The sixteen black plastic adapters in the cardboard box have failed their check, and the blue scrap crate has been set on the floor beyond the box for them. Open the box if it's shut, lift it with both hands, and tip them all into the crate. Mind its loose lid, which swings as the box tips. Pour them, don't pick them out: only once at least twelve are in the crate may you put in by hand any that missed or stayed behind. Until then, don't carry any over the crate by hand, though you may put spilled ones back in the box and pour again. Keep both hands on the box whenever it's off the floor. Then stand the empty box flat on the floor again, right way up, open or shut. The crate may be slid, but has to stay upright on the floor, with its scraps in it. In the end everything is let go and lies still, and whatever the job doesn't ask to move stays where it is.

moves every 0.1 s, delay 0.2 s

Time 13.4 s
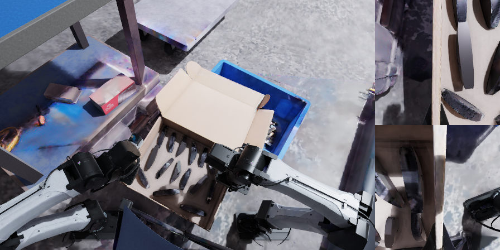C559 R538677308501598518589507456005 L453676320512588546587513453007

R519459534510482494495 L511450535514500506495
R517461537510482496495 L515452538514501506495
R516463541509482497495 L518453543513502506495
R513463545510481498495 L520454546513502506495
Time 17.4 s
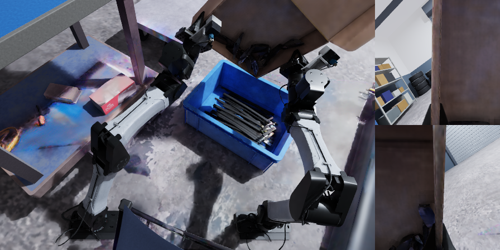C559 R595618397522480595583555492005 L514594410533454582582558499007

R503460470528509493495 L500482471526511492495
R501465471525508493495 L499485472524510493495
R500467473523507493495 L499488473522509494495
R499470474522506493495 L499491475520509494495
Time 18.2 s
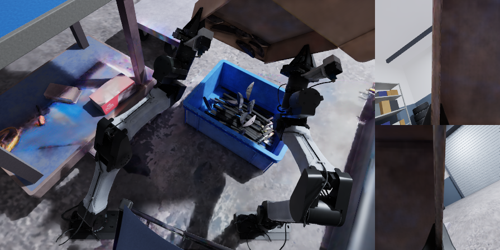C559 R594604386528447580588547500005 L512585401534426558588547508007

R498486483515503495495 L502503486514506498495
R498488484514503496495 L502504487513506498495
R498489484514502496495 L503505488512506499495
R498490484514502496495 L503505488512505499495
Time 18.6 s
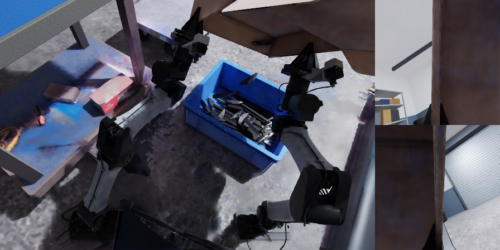C559 R593599382527437572591542502005 L510582397532418548591541510007

R498491485513502496495 L504507490512505500495
R498493487512502496495 L505508492510505500495
R498495489510501497495 L505509494508504501495
R498496490509501497495 L506510495508504501495
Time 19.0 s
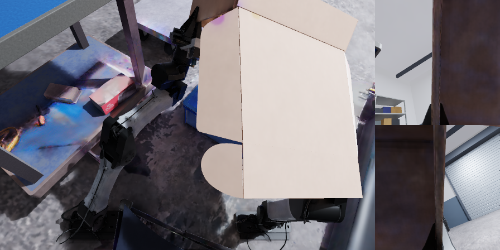C559 R592594378526428565593537504005 L509580393529412538593536512007

R498495491509501497495 L506509496507504501495
R498495492509501497495 L506510497507504501495
R498498495507500498495 L506512500505503502495
R498500500505499498495 L506511502504502502495
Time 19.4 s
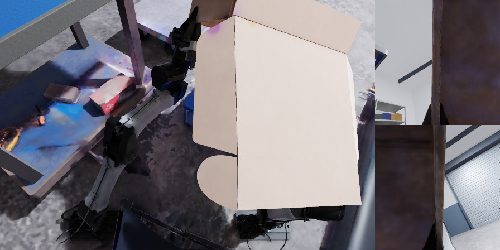C559 R591592375525424559594535505005 L508578391528409532594533512007

R499501503503499499495 L506510503504502501495
R499501504 L506511503503501502495
R499504505 L506512504
R499506506 L506513504
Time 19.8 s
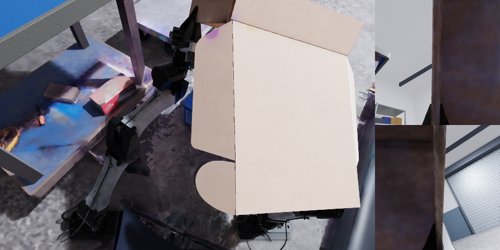C559 R591591374525421556594533505005 L508578390526408528594531512007

R499506506 L506513504
R499506506 L507514504501501503495
R499506506 L506513504
R500505505 L507512504
R500502503 L507509502
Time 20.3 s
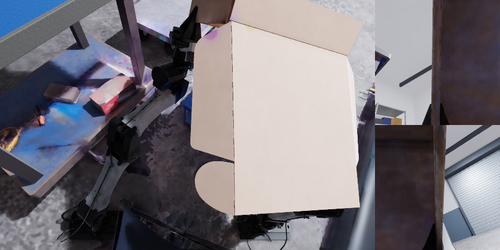C559 R591592375525421556594533505005 L508578391526408528594531513007

L506506500
R499498498 L506504498
R499497498 L506503498
R499498498 L506503498
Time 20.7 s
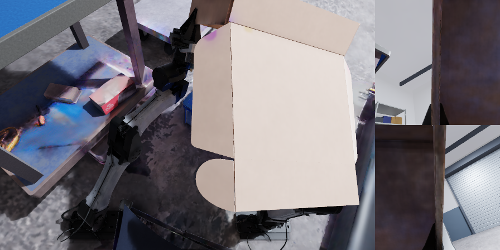C559 R591593376524422557594533505005 L508580392526408529594531513007

R500498499 L505503499
R499498499 L505503499
R499498499 L505503500
L505503500
L504503500
L504503500
L504503501
L504503502
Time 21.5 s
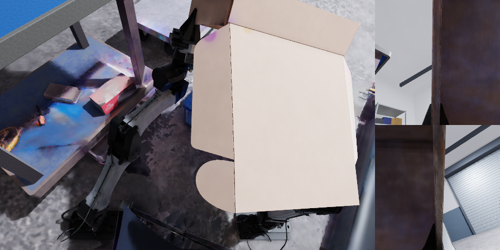C559 R591593376524421557594533506005 L508580391526407527594531513007

R500498499 L504503502
R500498498 L504503503
R500498498 L504503503
R500498498 L504503503
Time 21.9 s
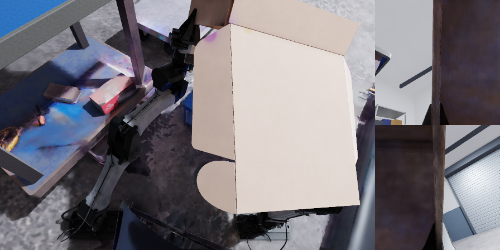C559 R591593376524421557594533506005 L508580391527407526594531513007

R500498498 L504503503
R499509505493497503495 L497502498496495500495
R498520512486494505495 L490502494494491499495
R496529510481492508495 L489503490489488501495
R494532502481490510495 L490496482486486504495
R491529495482490509495 L490494478485485506494
R488528493482490509495 L490494477484484507494
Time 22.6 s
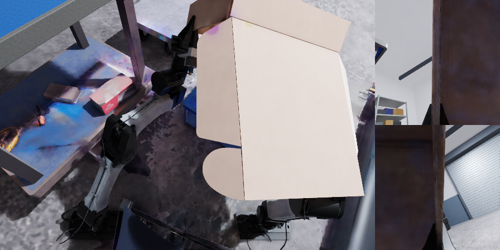C559 R590601381523435572592539505005 L507588393529414541592537513007

R486532493481489508495 L489499480482483507494
R485538495479489508495 L488505484480482508494
R483543494477489508495 L487510486478481508494
R481544493476488507495 L486513486476480508495
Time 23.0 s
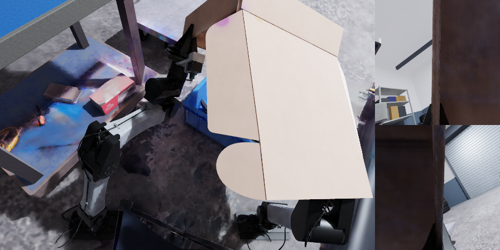C559 R588607378522451584588547505005 L505589385531424557588546514007

R479544490475488506495 L484513484476479508495
R477544488475487506495 L481515482476479509495
R476543485475487505495 L479517481475479508495
R475543483475487504495 L477519481475479508495
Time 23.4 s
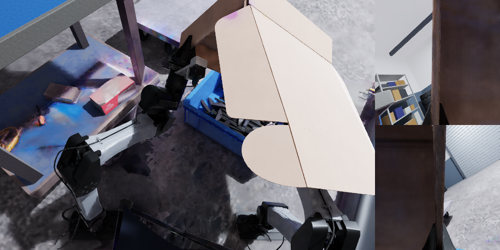C559 R586616373518472594584555500005 L503594378530440575583555511007

R475541481475488502495 L476520481475480508495
R475537480475489501495 L473520481475480507495
R475530478476489499495 L470520480476481506494
R476525475477490498495 L468520479476482504494
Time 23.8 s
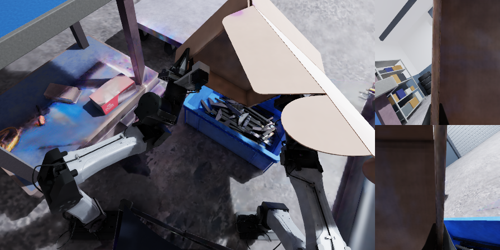C559 R582627367512496599580560493006 L501599371526460588578562505007

R478523473477491496495 L467523478476483504494
R479523471477492496495 L466526478476483504494
R481519472479493495495 L465526477476484503494
R483515472480493495495 L465525477477485503494
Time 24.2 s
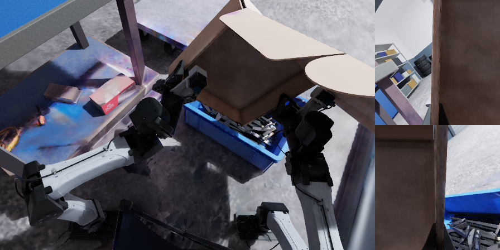C559 R577631358506517598579559485006 L496603363520480596577564498007

R485509475483495494495 L465522477479486503494
R486503477487496494495 L465519478481487502494
R487500480489496494495 L464519479483488502494
R489499483491497494495 L464519480484488502494
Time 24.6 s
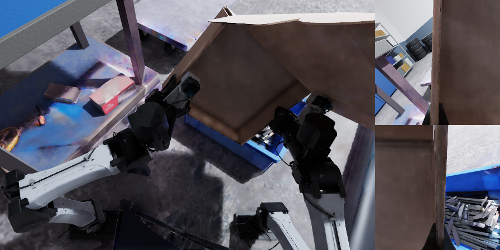C559 R572635348503537593580555476006 L491609355516500599578562488007

R491498485492498494495 L463519480485489501494
R491498488493499495495 L461518480485489501494
R492498489494500495495 L459519480485489500494
R494499490494501495495 L458519480485489500494
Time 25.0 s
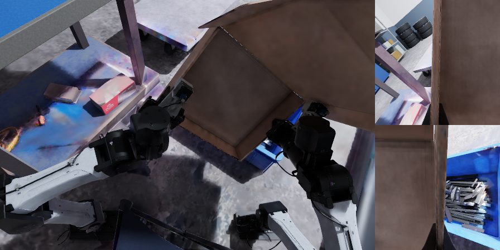C559 R569639339502552585582548468006 L487615349515517598579558478007

R496501488493504495495 L456522478484489499494
R498504486492507495495 L455523477483490498494
R496508485491509496495 L454526475482490497494
R496511484490510497495 L453528474481491496494
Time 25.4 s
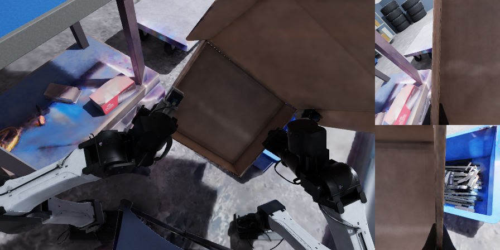C559 R565643330501565576583541464005 L482624343513536592581550469007

R499507493495511497495 L458518480487491497494
R494507495495509499495 L460518482488492496494
R488509494494508500495 L462519482489492495494
R488507497496508501495 L464516484491493495495
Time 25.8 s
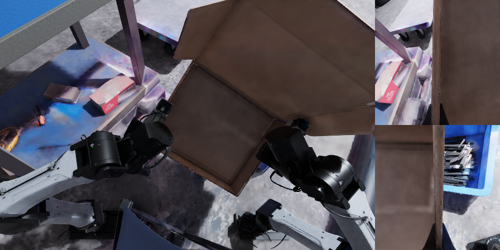C559 R560649321501578563585533458005 L477636335514555582582540460007

R482509498496507502495 L466516484491494495495
R477512497495505504495 L469518485490495495495
R473513497494504505495 L472518484490495494495
R467517497493502506495 L473521484489496494495
